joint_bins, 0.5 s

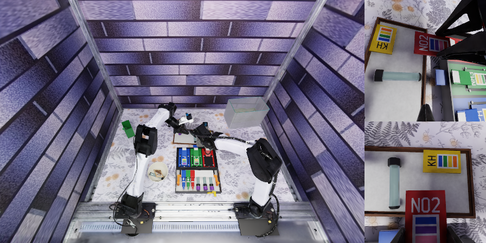R joints 40 107 71 -26 23 36, 379 -73 76, 59 -3 -81, -4 -100 1, 43. L joints -17 142 127 -74 51 65, 424 35 100, -21 -73 -65, -96 2 29, 0. Camera -143 68 886, 65 0 -76, 0 -100 0

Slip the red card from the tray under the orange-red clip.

151 87 93 109 130 150 85 119 116 104 151 127 113 0
